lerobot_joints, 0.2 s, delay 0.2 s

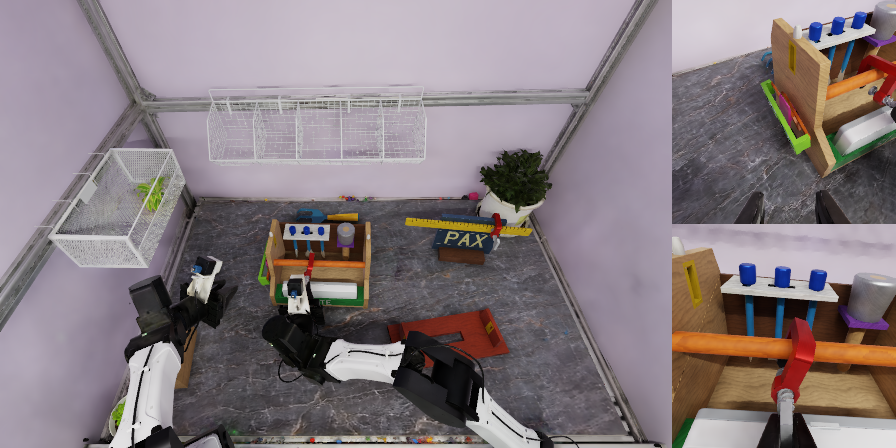R joints 67 138 94 19 66 18, 363 149 109, 99 -4 -15, -2 -100 8, 6. L joints 26 68 39 -14 45 33, 332 328 167, 78 -42 -47, -47 -88 -1, 29. Camera -60 60 872, 64 1 -77, 0 -100 -2
{"right_j1.pos": 66.9, "right_j2.pos": 137.8, "right_j3.pos": 93.7, "right_j4.pos": 19.3, "right_j5.pos": 65.8, "right_j6.pos": 18.2, "right_grip.pos": 6, "left_j1.pos": 25.5, "left_j2.pos": 67.6, "left_j3.pos": 39.4, "left_j4.pos": -13.6, "left_j5.pos": 44.9, "left_j6.pos": 32.6, "left_grip.pos": 32}

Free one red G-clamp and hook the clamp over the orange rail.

{"right_j1.pos": 67.0, "right_j2.pos": 139.6, "right_j3.pos": 91.6, "right_j4.pos": 30.6, "right_j5.pos": 67.2, "right_j6.pos": 63.3, "right_grip.pos": 0, "left_j1.pos": 25.5, "left_j2.pos": 67.6, "left_j3.pos": 39.4, "left_j4.pos": -13.6, "left_j5.pos": 44.9, "left_j6.pos": 32.6, "left_grip.pos": 32}
